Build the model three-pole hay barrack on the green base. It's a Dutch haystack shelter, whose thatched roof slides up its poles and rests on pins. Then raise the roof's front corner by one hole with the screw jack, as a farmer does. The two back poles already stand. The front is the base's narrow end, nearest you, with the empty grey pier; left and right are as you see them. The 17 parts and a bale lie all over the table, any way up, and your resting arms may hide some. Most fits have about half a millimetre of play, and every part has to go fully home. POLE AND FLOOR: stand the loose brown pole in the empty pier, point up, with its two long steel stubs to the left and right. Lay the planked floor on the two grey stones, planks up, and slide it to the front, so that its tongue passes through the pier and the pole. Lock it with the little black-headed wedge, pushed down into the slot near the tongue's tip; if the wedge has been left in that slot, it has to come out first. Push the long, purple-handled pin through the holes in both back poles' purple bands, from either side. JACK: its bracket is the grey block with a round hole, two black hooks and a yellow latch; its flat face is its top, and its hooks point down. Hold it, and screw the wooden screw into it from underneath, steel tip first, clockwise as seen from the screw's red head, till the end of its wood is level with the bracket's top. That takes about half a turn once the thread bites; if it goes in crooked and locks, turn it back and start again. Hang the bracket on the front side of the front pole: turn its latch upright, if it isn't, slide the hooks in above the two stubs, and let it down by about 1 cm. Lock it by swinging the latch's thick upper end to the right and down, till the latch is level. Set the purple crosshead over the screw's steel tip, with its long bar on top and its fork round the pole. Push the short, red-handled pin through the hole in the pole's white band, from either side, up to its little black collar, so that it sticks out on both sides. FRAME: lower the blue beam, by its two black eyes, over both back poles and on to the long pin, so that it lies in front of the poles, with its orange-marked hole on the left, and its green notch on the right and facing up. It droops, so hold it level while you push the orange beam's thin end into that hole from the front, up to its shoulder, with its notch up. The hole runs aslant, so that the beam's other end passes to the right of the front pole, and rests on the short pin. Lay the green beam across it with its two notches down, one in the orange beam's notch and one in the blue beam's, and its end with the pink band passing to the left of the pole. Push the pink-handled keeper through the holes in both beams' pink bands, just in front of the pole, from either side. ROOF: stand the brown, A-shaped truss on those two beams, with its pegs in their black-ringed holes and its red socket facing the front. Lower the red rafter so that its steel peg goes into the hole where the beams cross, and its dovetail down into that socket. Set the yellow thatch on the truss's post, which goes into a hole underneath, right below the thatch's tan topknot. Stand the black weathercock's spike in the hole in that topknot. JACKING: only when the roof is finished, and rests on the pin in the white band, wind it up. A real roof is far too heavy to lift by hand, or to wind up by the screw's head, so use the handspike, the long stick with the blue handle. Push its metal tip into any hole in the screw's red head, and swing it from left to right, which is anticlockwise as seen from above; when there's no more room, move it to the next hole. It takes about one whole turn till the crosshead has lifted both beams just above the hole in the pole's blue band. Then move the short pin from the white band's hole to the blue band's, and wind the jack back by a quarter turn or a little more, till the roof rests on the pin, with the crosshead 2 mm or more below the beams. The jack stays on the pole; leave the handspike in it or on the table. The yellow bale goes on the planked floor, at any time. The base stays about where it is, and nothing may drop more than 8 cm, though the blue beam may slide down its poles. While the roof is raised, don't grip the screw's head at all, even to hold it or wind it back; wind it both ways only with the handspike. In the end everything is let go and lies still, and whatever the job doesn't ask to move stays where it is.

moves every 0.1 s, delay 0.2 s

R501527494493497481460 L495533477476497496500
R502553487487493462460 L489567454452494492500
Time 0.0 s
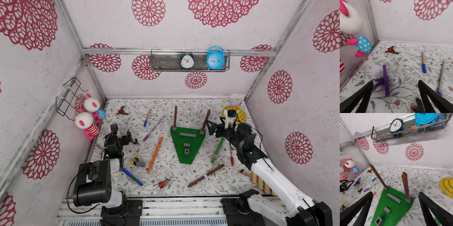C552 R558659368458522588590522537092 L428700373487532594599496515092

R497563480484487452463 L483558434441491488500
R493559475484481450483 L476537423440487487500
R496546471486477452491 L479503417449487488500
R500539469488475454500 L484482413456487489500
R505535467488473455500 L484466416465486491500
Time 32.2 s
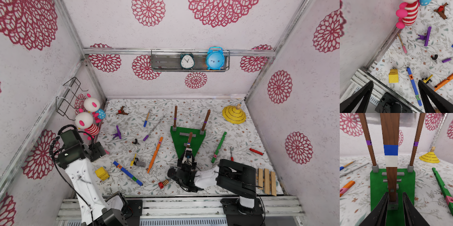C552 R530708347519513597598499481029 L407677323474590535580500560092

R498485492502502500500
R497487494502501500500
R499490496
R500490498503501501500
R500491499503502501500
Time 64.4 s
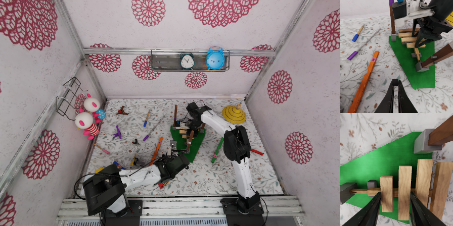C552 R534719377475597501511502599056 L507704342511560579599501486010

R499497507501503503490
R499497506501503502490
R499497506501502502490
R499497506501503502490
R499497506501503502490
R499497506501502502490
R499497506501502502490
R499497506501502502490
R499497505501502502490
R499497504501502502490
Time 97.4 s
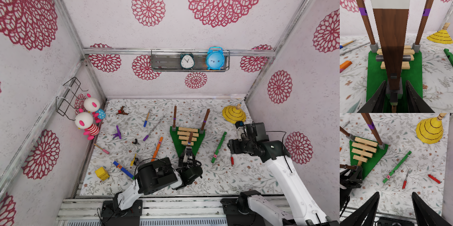C552 R585679341492586551599500515065 L530717350511523597599500489041

L500499497
L494499490500498501500
L488499483500495502500
L488496475500496502500
L488491472500497502500
L490485477
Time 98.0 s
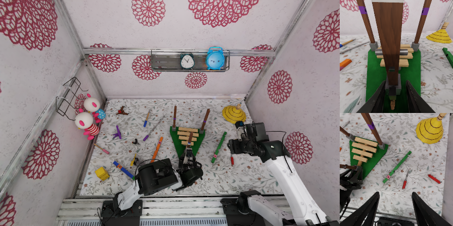C552 R585679341492586551599500515065 L531718348511524596599500489041

L491483482502497498500
L492486487502498499500
L493489489501499499500
L494489494
L494488497
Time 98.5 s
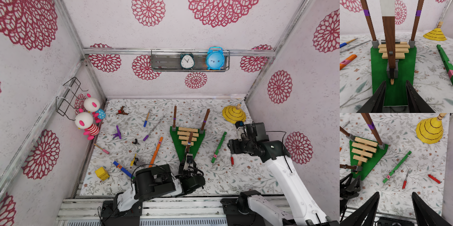C552 R585679341492586551599500515065 L531717339512524596599500487041

L493489498
L493490499
L493491499
L493490499
L494491499
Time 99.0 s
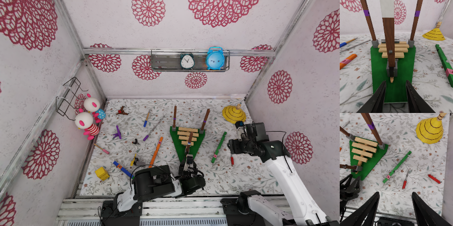C552 R585679341492586551599500515065 L531716338513524596599500487041

L496495499
L498499499
L499502499
hold
hold
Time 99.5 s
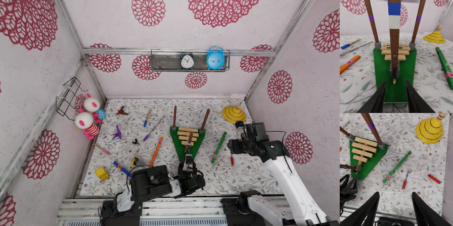C552 R585679341492586551599500515065 L529713338511523597599499489041

hold
L491501493491509522522
L481501486482518542522
L471472491480519539512
L465448499481517528500
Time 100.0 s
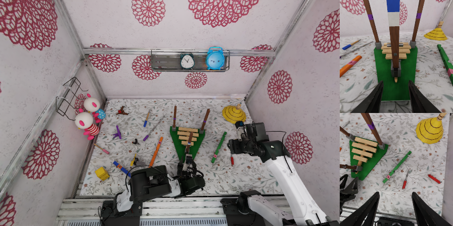C552 R585679341492586551599500515065 L528713337512527595599507486057

L451458521483505519500
L444478536485497516500
L442499542484492515500
L442504540484490512500
L441496535486489506500
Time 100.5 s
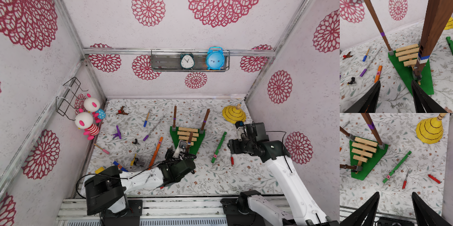C552 R585679341492586551599500515065 L510693345508546589594525479063

L440487532489488501500
L437484527490488499500
L435484523490488499500
L435485516489488498500
L435485511490488497500
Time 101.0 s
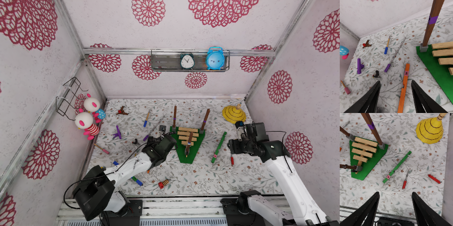C552 R585679341492586551599500515065 L481692359484559579595530498063

L434485502490488496500
L432485497490487495500
L433484490491487494500
L435484485491487493500
L438485476492487492500
